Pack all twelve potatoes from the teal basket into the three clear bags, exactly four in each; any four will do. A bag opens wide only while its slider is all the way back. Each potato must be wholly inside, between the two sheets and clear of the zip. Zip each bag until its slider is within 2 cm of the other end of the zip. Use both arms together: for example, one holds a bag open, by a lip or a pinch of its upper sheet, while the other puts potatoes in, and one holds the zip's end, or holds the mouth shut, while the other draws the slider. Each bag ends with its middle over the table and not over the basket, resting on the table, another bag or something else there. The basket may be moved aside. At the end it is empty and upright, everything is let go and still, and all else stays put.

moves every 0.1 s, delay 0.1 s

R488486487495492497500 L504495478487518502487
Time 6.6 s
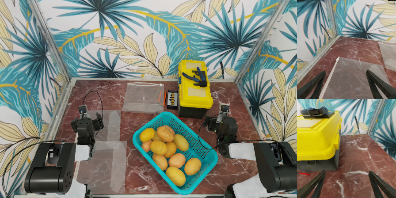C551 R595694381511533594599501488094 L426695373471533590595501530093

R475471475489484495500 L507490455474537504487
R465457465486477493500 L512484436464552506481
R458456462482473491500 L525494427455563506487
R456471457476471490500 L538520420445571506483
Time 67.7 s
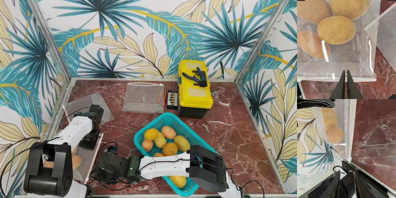C551 R447702305424564509563577491029 L435704337471596502515502599004

R499509504501503498500 L489507505501498506497
R499504503 L489507505501498506497
L490507505501498506497
L490507505500498506497
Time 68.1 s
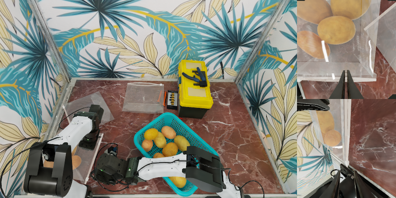C551 R446705306425565512564576490029 L435704338471596502515502599004

L490507505500498506497
L490507505500498506497
L491507504500499505497
L494506502500499503497
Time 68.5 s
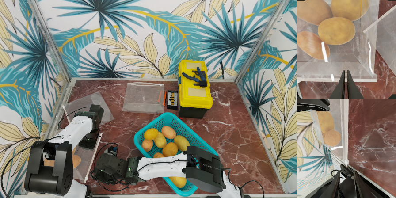C551 R446704306425565512564576490029 L433704338468595503514502599004

L496505500
L497505500
L497505500
R493505497500500503500 L497505500
R485510494501500505500 L497505500
R479514494501500506500 L497505500
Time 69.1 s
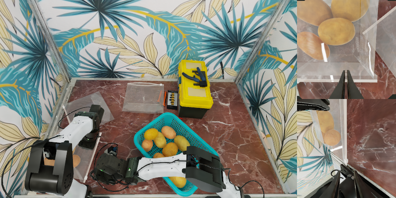C551 R445705306425565512564576490029 L433705339467594503514502599004

R476515495501501507500 L497505500
R476510500501502506500 L497505500
R476505504501502506500 L497505500
R482499505501502505500 L497505500
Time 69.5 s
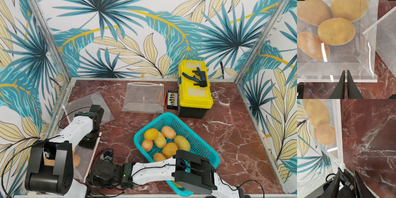C551 R439712304423563512562578490029 L433705339467594503514501599004

R490498504501501503500 L498505499
R496498503 L498505499
R497499503 L498505499
R498500502501501501479 L498505499
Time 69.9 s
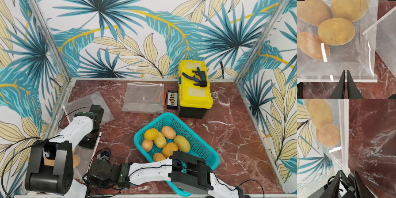C551 R436711304421560513560580490029 L433705339467594503514501599004

R499502502501501501479 L498505499
R500502502501501501490 L498505499
R499501502 L498505499
L498505499
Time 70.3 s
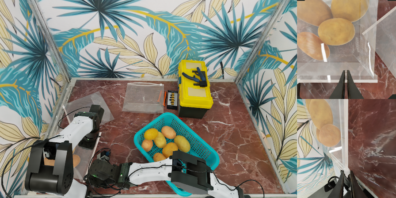C551 R436711305421560513560580490012 L433705339466594504514501599004

L499505499
R501501512500500501504 L499505499
R503501522 L499505498
R505500531 L499504498498499499497
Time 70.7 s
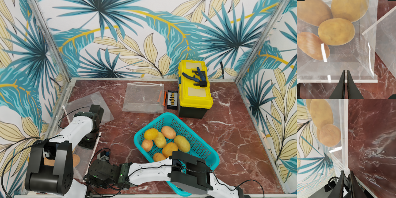C551 R436711305421560513559580490012 L432705339466594504514501599004

R506499538500499500490 L499504498498499497497
R507497545501500500504 L499502498498499494497
R507495549 L499500498497499491497
R508495552 L501500498497500491497
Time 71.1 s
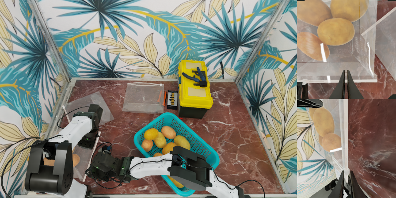C551 R437711312420559512558581491011 L432705340467594504514500599004

R509495555 L503501496497501493497
R508495543 L504501495496501496497
R508495545 L504501494496501496497
R509495548 L504502492496501497497
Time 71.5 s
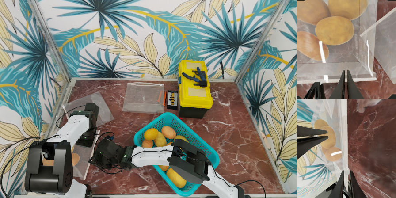C551 R438711325420559512558581491011 L431704341471596505512498599004

R508495544 L504501492495501497497
R510495548 L504501491495501497497
R511495550 L504501491495501497497
R510495543 L504501491495501497497
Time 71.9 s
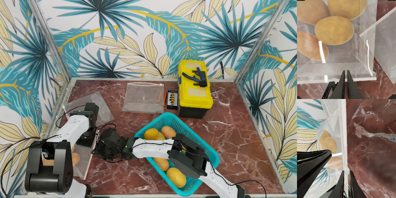C551 R439711335420559513558581491011 L431704341472596506512498599004

R511495546 L504502491496501498497
R511495549 L503502492496501498497
R510495542 L502502492496501499497
R510495545 L502502492496501499497
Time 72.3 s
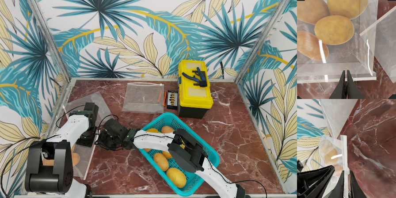C551 R440711347420559513558581491011 L431704341473596505513498599004

R511495544 L502502492496501499497
R510495540 L501501493497500500497
R508496528 L501501493497500500497
R507496516 L501501494497500500497
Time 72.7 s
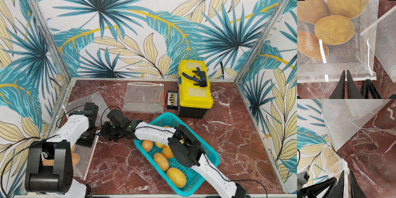C551 R442711359420559514558581490011 L432704341474596505513499599004

R505496508 L500501494
R505496506 L500501495
R504495506500499499514 L499501495
R504495507500499499510 L499501495
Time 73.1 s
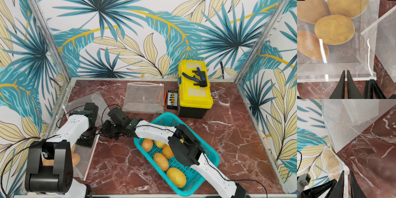C551 R442711360420559513558581490013 L432704341474597504513500599004

R504496506500499500506 L499501497
R504499502 L497501502
R502501496 L497501504
R500501493 L497501504502499502497
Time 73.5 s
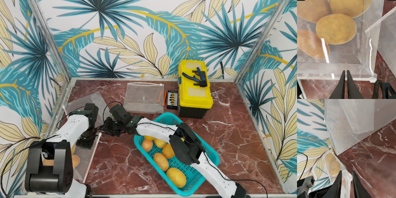C551 R444710364421559515558581491021 L432704338476597500513503599004

R500501494 L497501505502499502497
R507496493498499499504 L496501505502500502497
R513491493 L496501505502500502497
R516487493 L497501505502500502497
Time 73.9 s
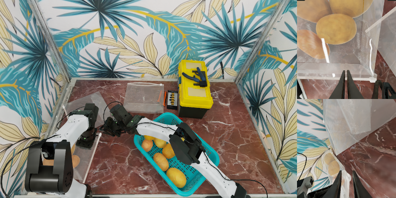C551 R445712364422561514560580490023 L432704338476597500513503599004

R510474498 L497501505502500502497
R506464500503499505506 L497501505503500502497
R505464501503499506506 L497501505503499502497
R507469501502500505500 L497501505503500502497
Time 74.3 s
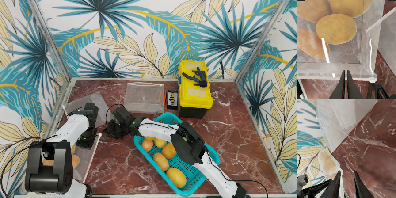C551 R449713361423563512562577488028 L432704338476597500514503599004

R507471503502500505500 L497501505503499502497
R506471503503500505500 L497501505503500502497
R505470502503500505500 L497501506503500502497
R504469502503500505500 L497501505503500502497
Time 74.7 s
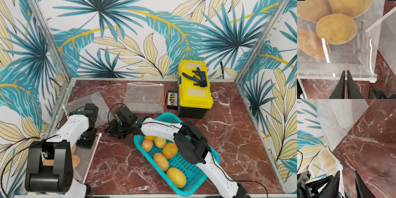C551 R452711360424564511562577488030 L432704338476597500514503599004

R502470502503500505500 L497501506503499502497
R500473503503500505500 L497501506503499502497
R500476503503500505500 L497501506503499502497
R500478503503500505500 L497501506503499502497
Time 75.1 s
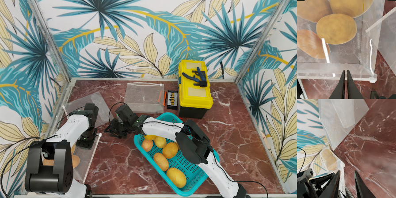C551 R453709360423563511562578488030 L432704338476597500514504599004

R500478503503500504500 L496500506503499502497
R499476503503500505500 L496500506503499502497
R498476503503500505500 L497501506503500502497
R498483502502500504500 L497500506503500502497
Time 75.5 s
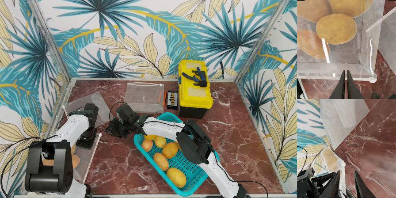C551 R453707361422562512561579489030 L432704338476597500514504599004

R499494501 L497500506503500502497
R500504500 L497500506503499502497
R501509499 L497500506503499502497
R501508499 L497501506503499502497
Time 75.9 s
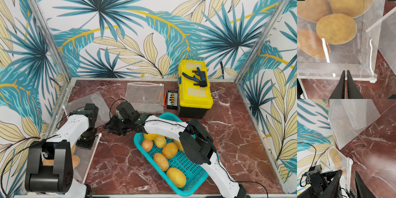C551 R452702361420558513558581491030 L432704338476597500514504599004

R501508499 L497501506503499502497
R501508499 L497501506503500502497
R501507499 L497501506503499502497
R501506500 L497501506503499502497
R501507499 L497501506503499502497
R501506499 L497500507503499502497
R501506500 L497501507503499502497
R501505500 L497500507503499502497
R500505500 L497500507503499502497
R500505500 L497500507503499502497
R500505500 L497500506503499502497
R500504500 L497500507503499502497
L497500507503499502497
L497500507503499502497
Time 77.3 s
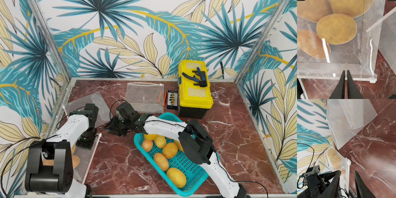C551 R452704361421559513559580490030 L432704338476597499514504599004

R499498500 L497500507503499502497
R499497500 L497500507503499502497
R499497500 L497500507503499502497
R505476500 L490499497503497501497
R512455499 L483498487503494500497
R519436498 L477497478503492499497
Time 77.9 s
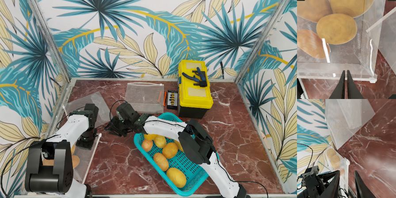C551 R453705361422561512560579489030 L432704337476597499514504599004

R524414498503500503500 L473497474503490499497
R535415495512490498519 L481497484503493500519
R546430491520480492519 L489497496504497501519
R563460485528468482536 L494476507505499502524
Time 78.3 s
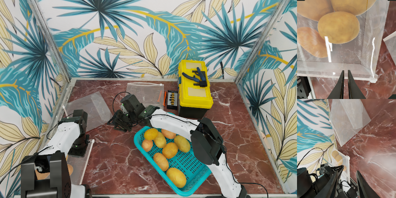C551 R461688361423563511562578492043 L427705327480598494505507600014

R576484480532460474526 L491453516508500504510
R583496476534453471533 L487442528509513503513
R587501473534449470520 L483440538511526502508
R589502472530443473511 L479453547509546500512
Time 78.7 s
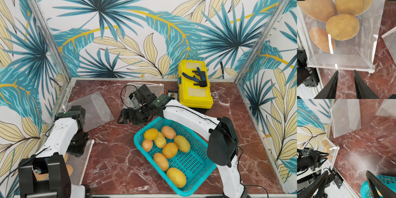C551 R480681358434575506572560536088 L427695328483598492511510599036

R589501473525437476500 L477464554507561499508
R589501474521434478500 L475474563506572498511
R589502473518432478500 L474478568507577497507
R584501470513435484500 L474484570509580498509
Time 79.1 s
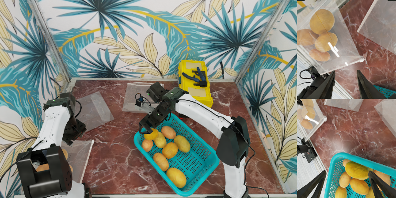C551 R504684354454588493549532581093 L422687338492600497560507580051

R581502469507440489500 L474490570510582498506
R580506469502445492500 L475502567509582500500
R578509472500448494500 L474510567509583502500
R554504476499461496500 L474521566509582504500
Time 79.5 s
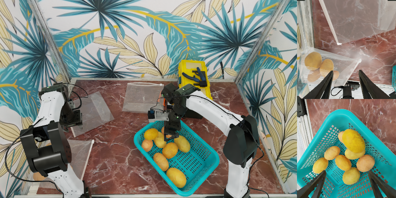C551 R526687348471593479503522597093 L416690353504600496599497516058

R532497480500474498500 L472526567510582504500
R514491485501484500500 L470530569511582504500
R509491484500490500500 L469532573512582504500
R508491485499494499500 L473517559513559505500
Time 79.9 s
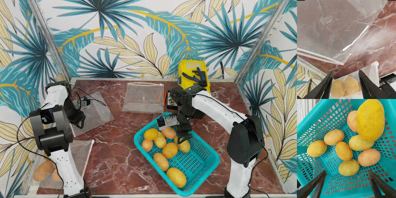C551 R535689347477594474481522596093 L411703367507599488581487443058

R508492485498496498500 L478502544514537507500
R506492488498497498500 L482489531514520508500
R504495491 L483484530515511509500
R502499494 L483485530515506509500
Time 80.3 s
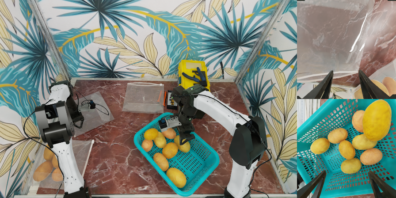C551 R537687344479594473477522595093 L409709374508599486553484417058

R501500498 L483485530514503509500
L485485527513502508500
L489488522511500506500
L493492514508500504500
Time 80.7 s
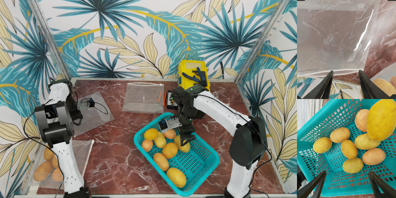C551 R538687343480594471476524594093 L406707378503600492550492414058

L496494509506499502500
L498496505503499501500
hold
L501502499
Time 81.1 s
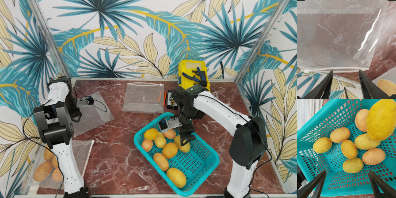C551 R538687343480594471476524594093 L405705381499600499550499413058

L501502498
L501502499
L501502498
L501502498
L501502498
L501502498
L501502499
L501502499
L501502499
L500502499
L500501499
hold
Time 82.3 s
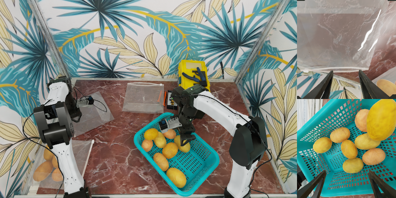C551 R538687343480594471476524594093 L405705381500600498550499414058

hold
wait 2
L499512501
L499521501500499500500
L499525501
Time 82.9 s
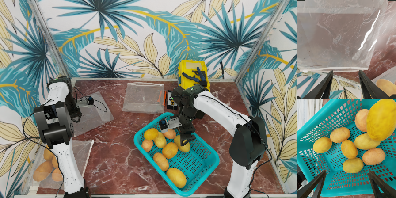C551 R538687343480594471476524594093 L405705381500600498550499414058

L499530500
L498530501
L498529501501498500500
L498525501
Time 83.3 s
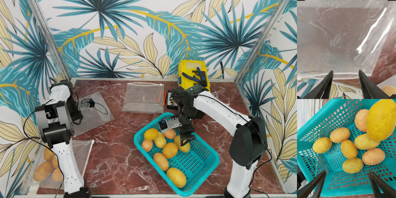C551 R538687343480594472476523594093 L405712381500600498551498414058

L498522501
L498521502
L498523501
L499524500
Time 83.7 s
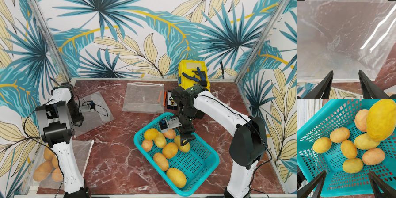C551 R538687343480594472476523594093 L405716381499600499551500414058

L499524498
L500524497
L500523496
L500522496
